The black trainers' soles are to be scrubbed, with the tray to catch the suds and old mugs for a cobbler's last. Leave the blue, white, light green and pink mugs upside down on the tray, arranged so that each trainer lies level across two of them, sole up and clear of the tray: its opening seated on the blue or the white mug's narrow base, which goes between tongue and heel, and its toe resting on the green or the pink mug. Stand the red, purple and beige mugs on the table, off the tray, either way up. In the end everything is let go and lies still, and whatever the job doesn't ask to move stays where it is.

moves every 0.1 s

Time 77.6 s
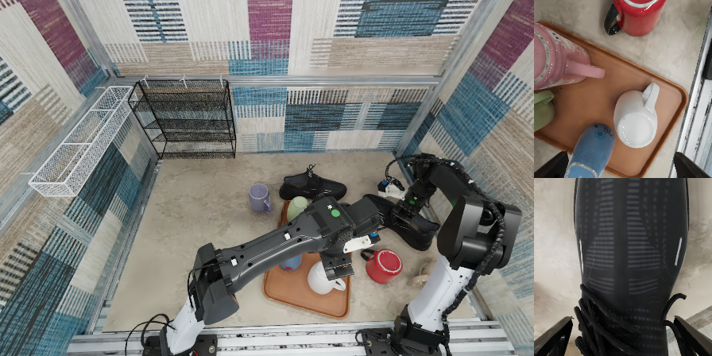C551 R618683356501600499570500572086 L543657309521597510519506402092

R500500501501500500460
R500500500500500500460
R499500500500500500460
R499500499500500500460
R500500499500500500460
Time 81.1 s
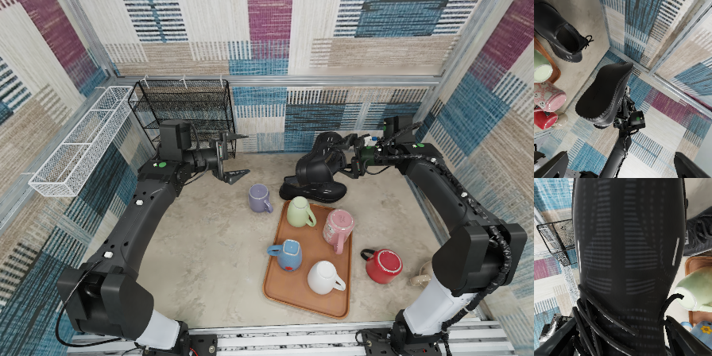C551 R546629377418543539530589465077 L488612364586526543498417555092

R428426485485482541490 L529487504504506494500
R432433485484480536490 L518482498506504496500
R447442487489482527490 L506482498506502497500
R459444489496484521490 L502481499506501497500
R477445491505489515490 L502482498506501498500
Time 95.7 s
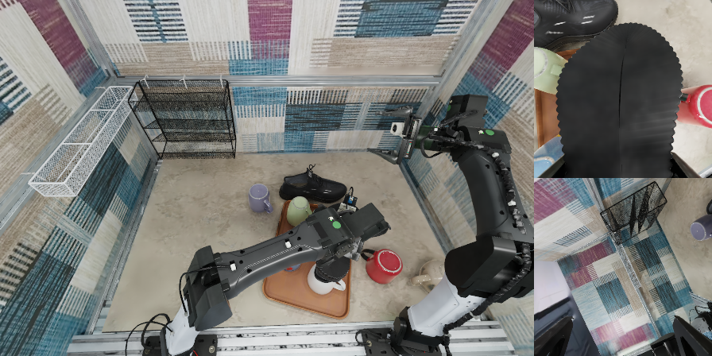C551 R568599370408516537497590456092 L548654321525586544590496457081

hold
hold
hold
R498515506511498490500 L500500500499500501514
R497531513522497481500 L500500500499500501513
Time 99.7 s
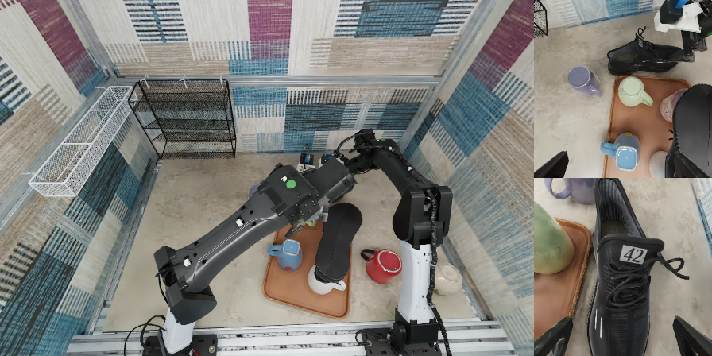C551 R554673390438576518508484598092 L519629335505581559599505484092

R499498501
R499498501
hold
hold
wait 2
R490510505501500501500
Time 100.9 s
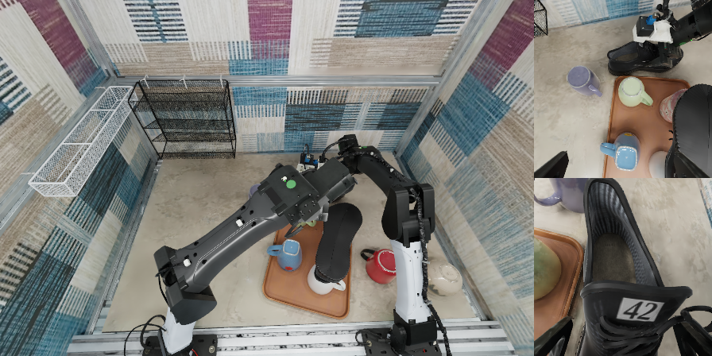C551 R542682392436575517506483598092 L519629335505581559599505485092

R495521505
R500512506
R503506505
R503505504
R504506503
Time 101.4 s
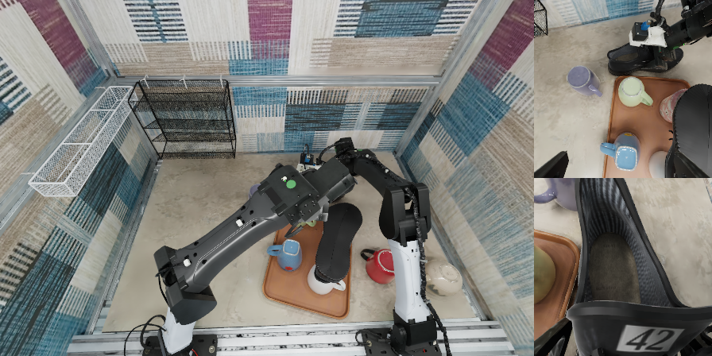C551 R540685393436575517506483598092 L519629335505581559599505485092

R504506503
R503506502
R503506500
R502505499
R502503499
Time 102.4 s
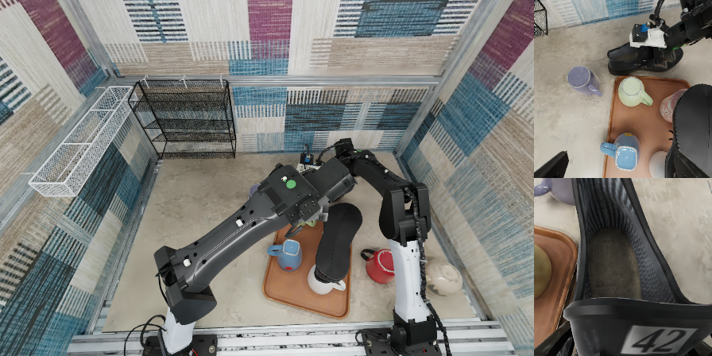C551 R541686393437576517507483598080 L519629335505581559599505485092

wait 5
L503496508497514496500
L507493516493528492500
R500491499 L509485526497545486500
R500482498499500500490 L513477533502557482500
R498469497497502502490 L513474533513564481500
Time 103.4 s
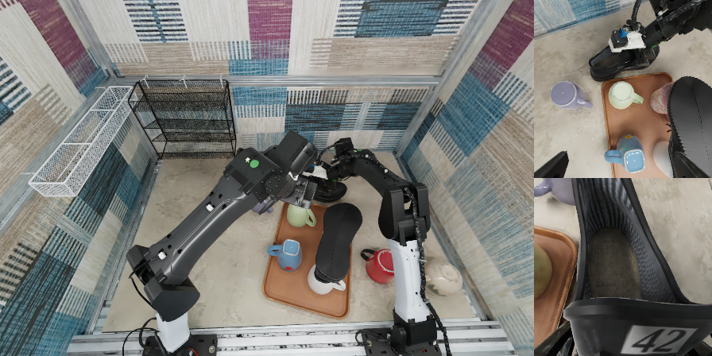C551 R541686393437576517507484598080 L516626342528583548591493459092

R495457496496504505490 L516470533523565479500
R487433500494512515490 L510472531533563480500
R480413503492519524490 L506467530541560478500
R473396500489522533490 L501464527550556478500
R469379497489523539490 L497462523556552477500
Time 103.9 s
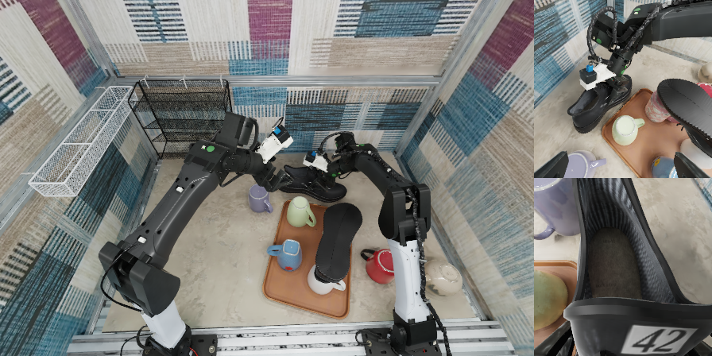C551 R540679393434574516526502597080 L510622357571561536548496412092

R466364492488522544490 L492463517561547478500
R465361485486519547490 L488463513564543479500
R466369475480514547490 L485466507566538482500
R468379467475510547490 L482468503567534484500
R473387458470504544490 L482474498567530487500
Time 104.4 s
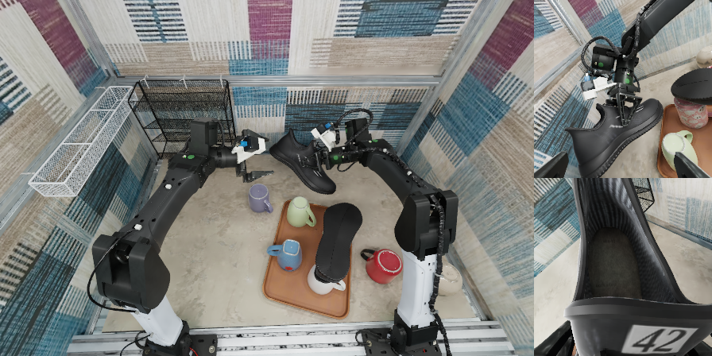C551 R530646390414544525547550573080 L501616367594521526511554416092

R477389451467500542490 L482479495567526490500
R482393446469496538490 L483486492567523493500
R486397441472494534490 L483493492567520496500
R490409446481492526490 L485500493566517498500
R493421452490491520490 L487508495565514500500
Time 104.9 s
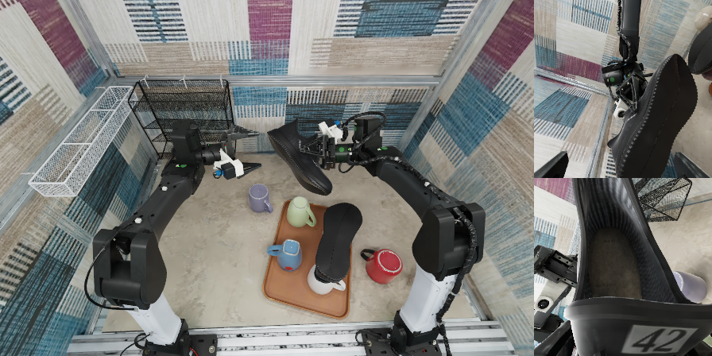C551 R526626377404521516525591534080 L494610365599500512503597477092

R496436465500492514490 L495517500556510501500
R497450472505493510490 L501521505548506502500
R498457477509494507490 L515518503533505501500
R498459479511495506490 L525514500521506501500
R498460479513495505490 L522512499511505501500
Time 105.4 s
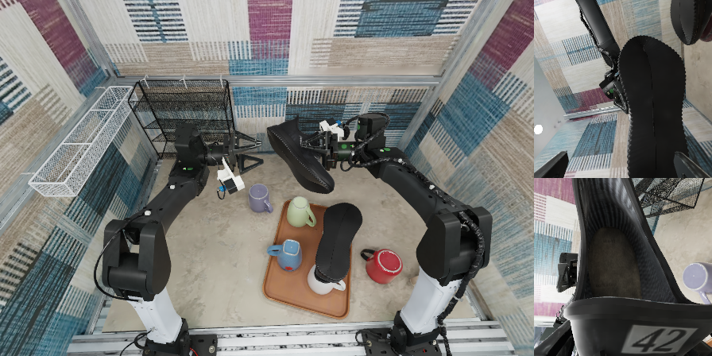C551 R525622374402516514519595524080 L498611364600497502502597526092

R498460479514495505490 L513511502505503501500
R499461480514495505490 L502511508
R500467485512496504490 L499511510
R501478491509498502490 L499511510
R500493499504500500490 L498511509
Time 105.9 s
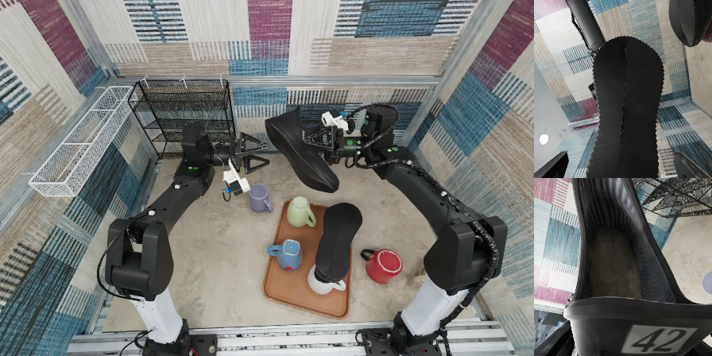C551 R525611368401510509512592537080 L500612363600498500502595530092

R500503504 L498511508
R500505505 L498508506
R500504505 L499503503
R500505505
R500504505 L500498499
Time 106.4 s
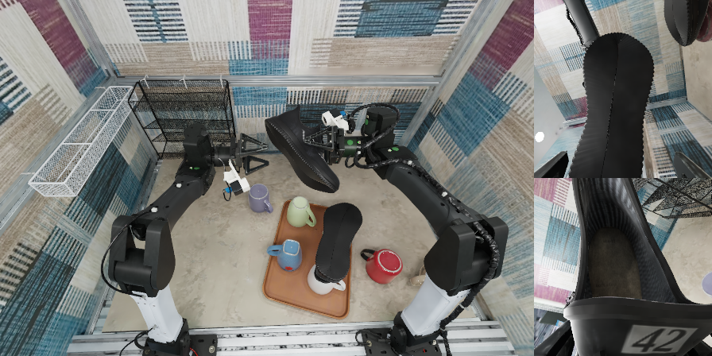C551 R525611368401510509512592538080 L500614365600498501502596528092

R500504505
R500503504
R500503504
R500503503
R499503503
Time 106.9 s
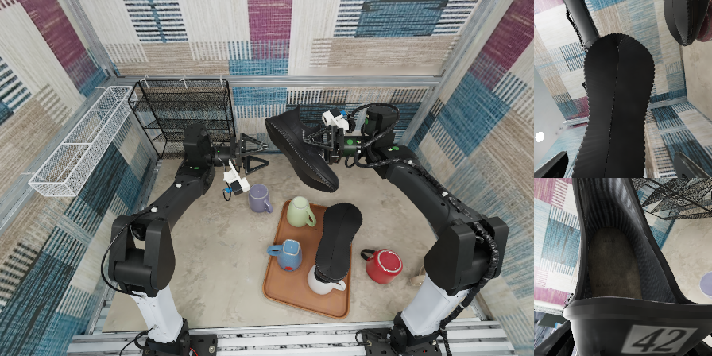C551 R525611369401510511514592537080 L500614365600498501502596528092

R500503502
R500502501
hold
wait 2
L512498502500499499500
L524496505
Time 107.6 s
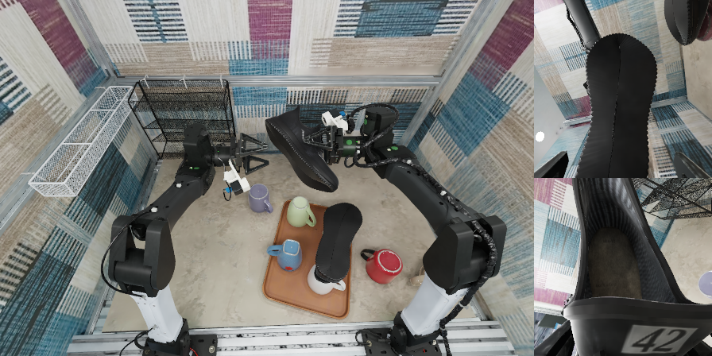C551 R525612369401511511514592537080 L501614365600498501502596529092

L531496504
L535497502
L523502502
L511504505
L504505506
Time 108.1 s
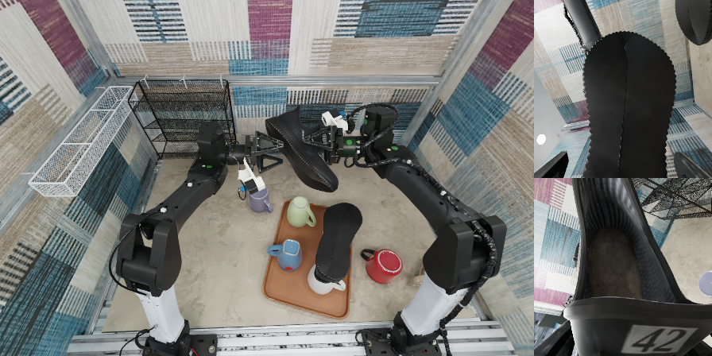C551 R525612369401511511514592537080 L510612364600497500503596529092

L502505505
L502504504
L502504504
L502504503
L501502502
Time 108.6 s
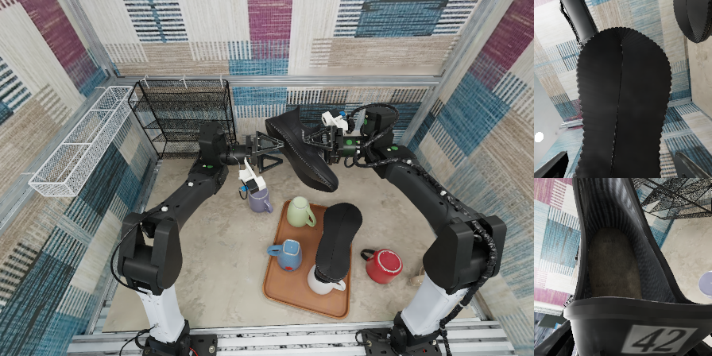C551 R525612369401511511514592537080 L510613366600497502502596528092

hold
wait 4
L506500499
L512500499
L516500500
L519501500
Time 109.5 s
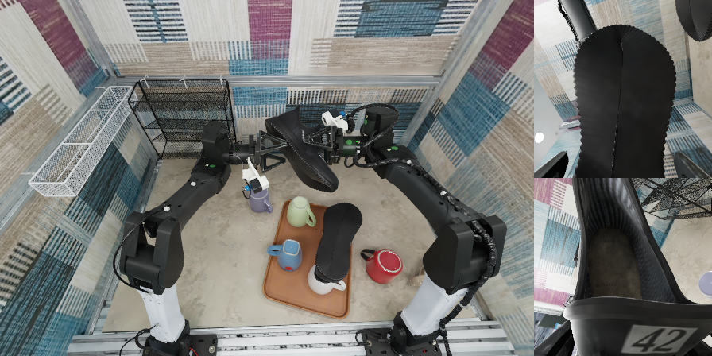C551 R525612369401511511514592537080 L512613366600497502502596529092

L519501500
L517501499
L512501499
L507501500
L503501501
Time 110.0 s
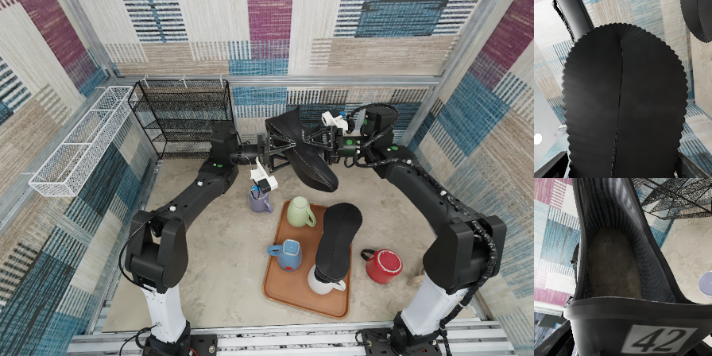C551 R525612369401511511514592537080 L518613365600498502502596528092

hold
hold
hold
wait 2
L501500499500501500460
L500500499500501500460
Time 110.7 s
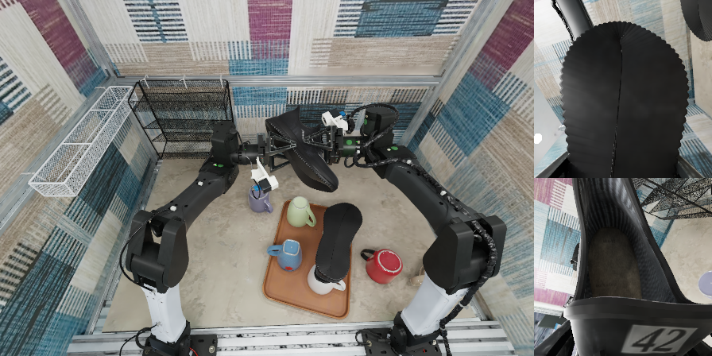C551 R525612369401511511514592537080 L518613366600498502502596528084

L500501499500501501460
L500501499500501501460
L500501499500501500460
hold
hold
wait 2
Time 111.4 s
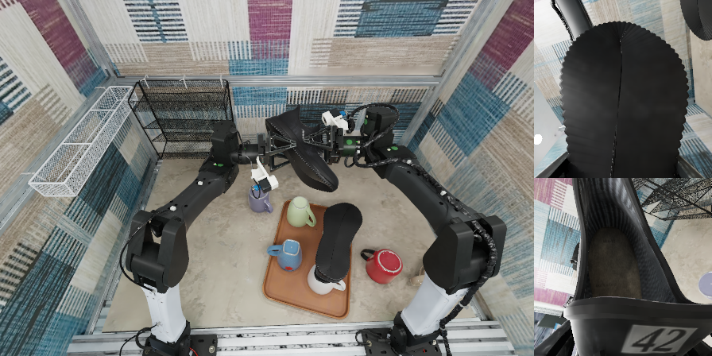C551 R525611370401511511514592537080 L518612366600498502501596529084

R500501499499500500514
R500501499500500500513
R500500499500500500512
R500501500 L499498499
L499497499
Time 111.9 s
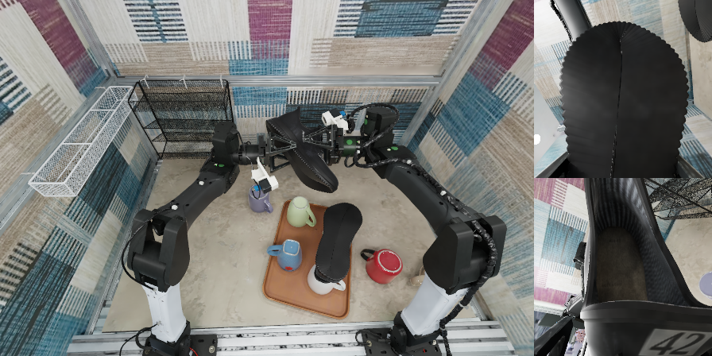C551 R525611369401510510513592537092 L519614366600498502502596528084

L499497499
L499497499
L499497499
L499497499
R509500498499500500500 L499497499
R518499496 L499496498
R525499494499499500500 L499496499
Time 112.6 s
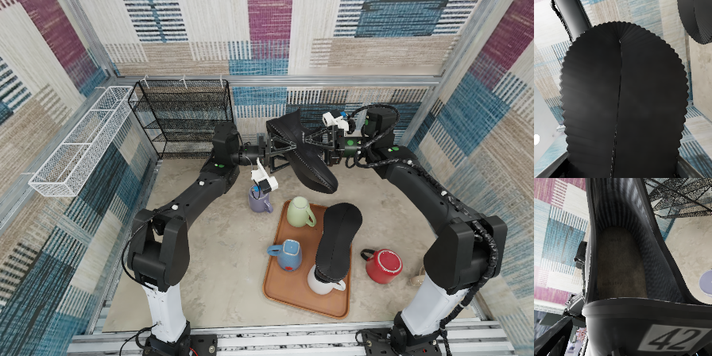C551 R526612369401510510513592537092 L519614366600498501502596527084

R530498492499498500500 L499495499
R529499492 L499495499
R525501492 L499495499
R523502493497499499500 L499495499
R523501492497499499500 L499495499
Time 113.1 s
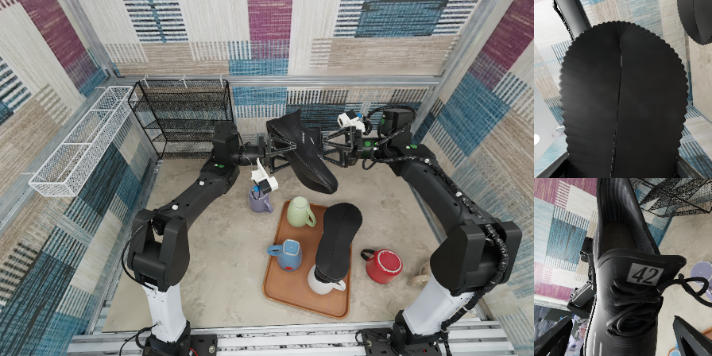C551 R537612367401510510513592536092 L519614366600498501502596527084

R531505486496504496500 L500495499
R539511479495509494500 L500496499
R542520464494513490500 L499496499
R540530452493516487500 L499495499
R534540447494517484500 L499496500
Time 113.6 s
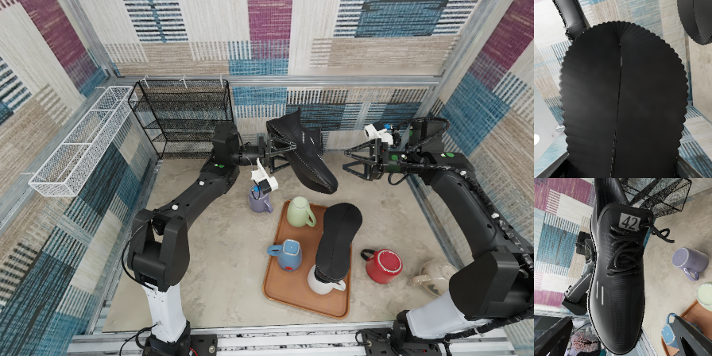C551 R552614355405519523526591531092 L519614366600498501502596527084

R530547447494517482500 L500496499
R526550450496516481500 L503501500481496504490
R525551453497515480500 L506506501461493507490
R520545458498512483500 L508512500445489510490
R516539464499510486500 L509514498437486512490
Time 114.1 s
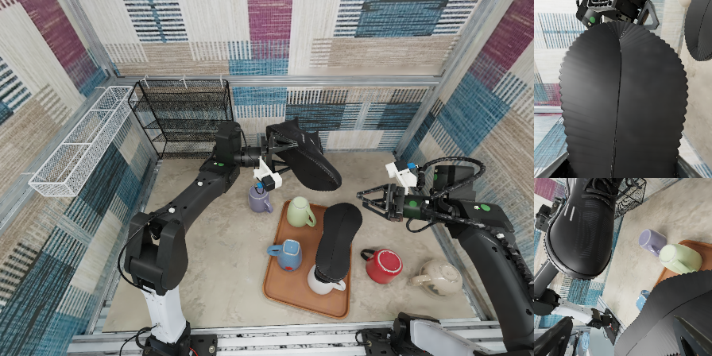C551 R560627333416536541549583527092 L520617367599506509494600493084

R511529479497506491500 L508514495437483512490
R508522492495504495500 L505513493439482512490
R506516501494502497500 L503513490443479512490
R505516503493502498500 L501511489446478512490
R504515502493502498500 L499511487449475512490
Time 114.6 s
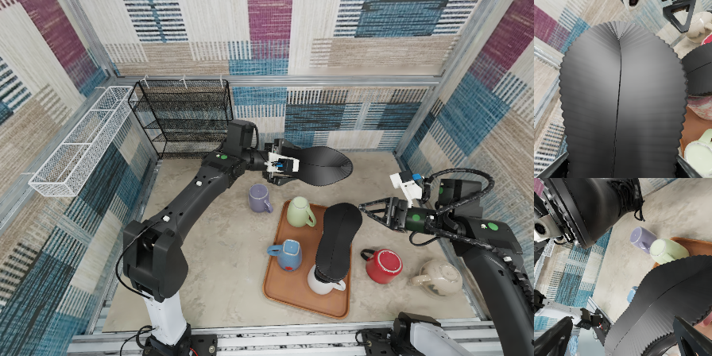C551 R562629329419539545554580528092 L522623365593530520491573432084

R504515502493502499500 L498509485451473512490
R503513502494501499500 L496510483454470512490
R502509501496501500500 L494509482456467512490
R501503500 L493510481459464512490
L492509480461462513490
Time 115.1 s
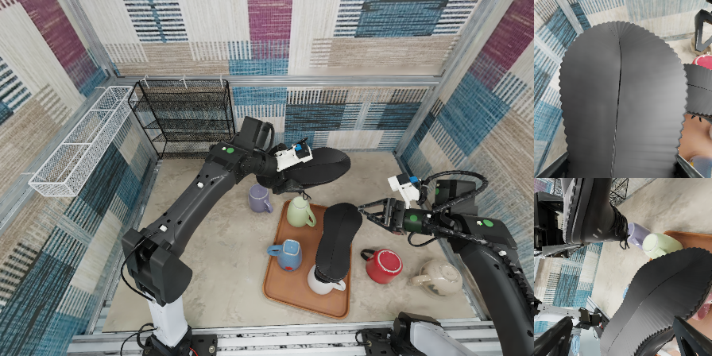C551 R563634329421543543555580522092 L521627358576559527515525404083

L491511481466460513490
L491514482469458513490
L491524485472457514490
L491530486474456514490
L491532488479454514490
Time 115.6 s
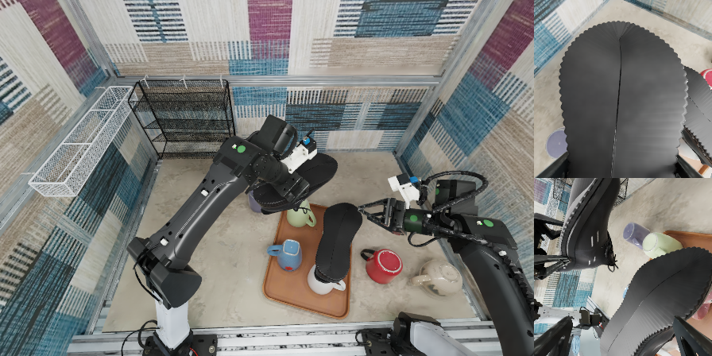C551 R563634329421543543555581522092 L519626347547580536562499421083

L491531488482453513490
L494528489488451510490
L497526490492450508490
L507531491495458505490
L517535492497467502490
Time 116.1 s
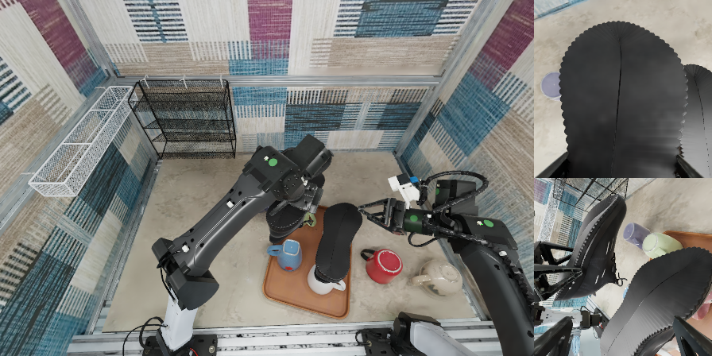C551 R563633329421543543555581522092 L520632339521588542592496462083

L510540496497478503490
L502543500496486506490
L498532505498491505490
L499515508501495503490
L501506509503497501490
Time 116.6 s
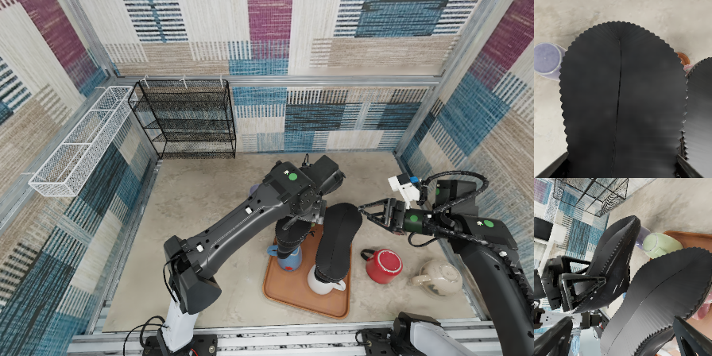C551 R563633329421543543555580522092 L522642336512591539597498475083

L500505508503498502490
L499505506502498502490
L498506505502499503490
L498506504501499503490
L498505503
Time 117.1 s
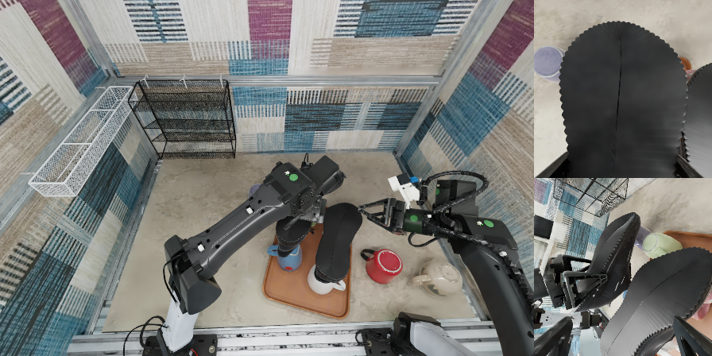C551 R563633329421543543555580522092 L522642337511590541597499476083

L499503502
L500503501
L500503501
L501503501
L501503500
L501503500
L501503500
L501503500
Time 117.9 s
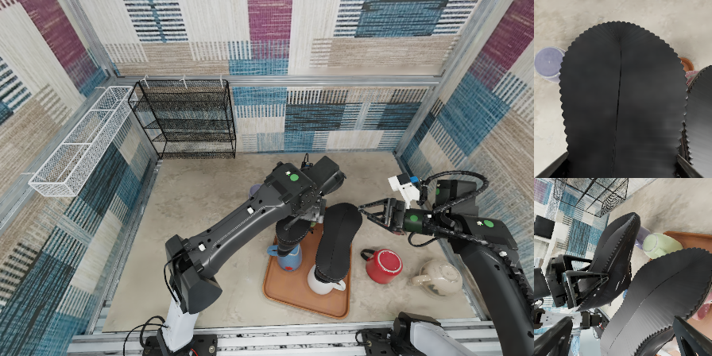C551 R563633329421542544555580522092 L522643337510590542597500477083

L500501500
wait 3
L501505502
L501511504500500499490
L502516505
L502519505500500498490
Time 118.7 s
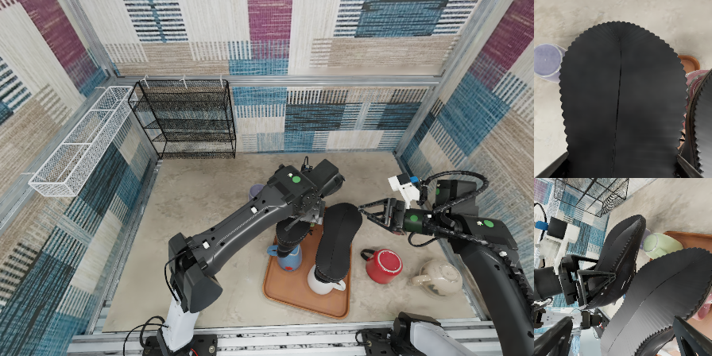C551 R563633329421542543555581522092 L522648338508591541597502477083

L503514503501500497490
L503510501502501496490
L503505500502501495490
L502501499503501495490
L500498498502501496490
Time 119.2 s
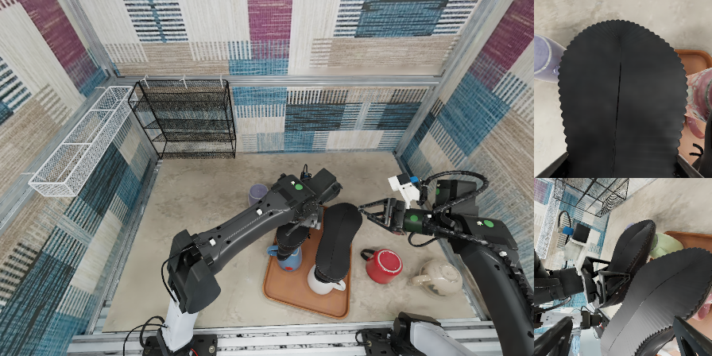C551 R563633329420542543555581522092 L522656339507591540597502478083

L498501496501501497490
L499501497
L499501497
L499501497
L499501496
L499501497
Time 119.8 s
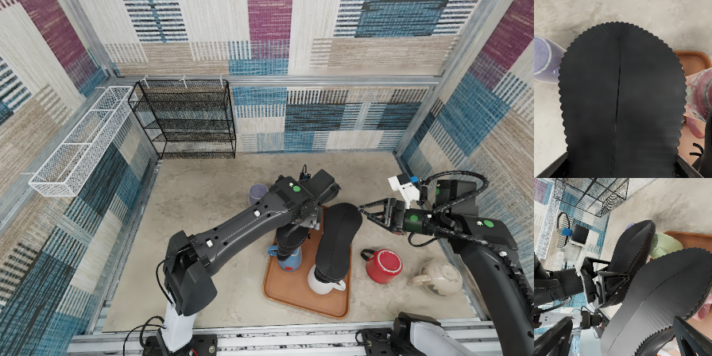C551 R563633329420542543555581522092 L522656339508591541597501477083

L499501497
L499501497
L500501497
L500501497
L500501497
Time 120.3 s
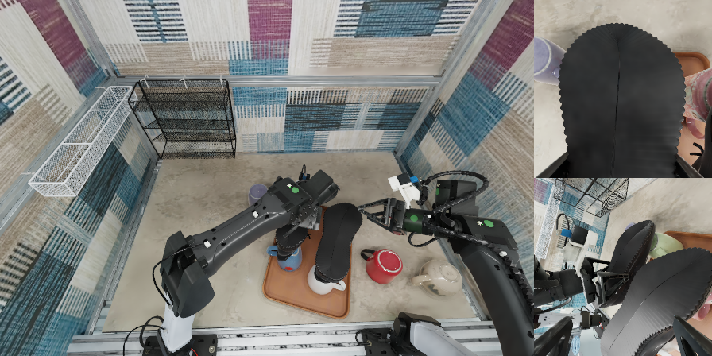C551 R563633329420542543555581522092 L522656339509590542597501477083

L500501497
L500501497
L500501497
L500500497499500500514
L500500497499500500511
L500500498499500500510
hold
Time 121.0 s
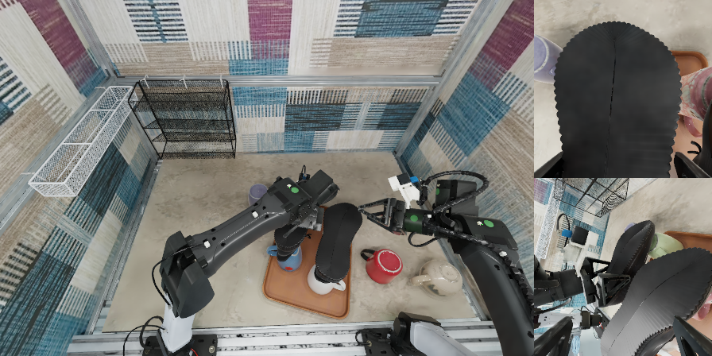C551 R563633329420542543555581522092 L522656339510591541597499477092

L498500500
L498500500
hold
hold
hold
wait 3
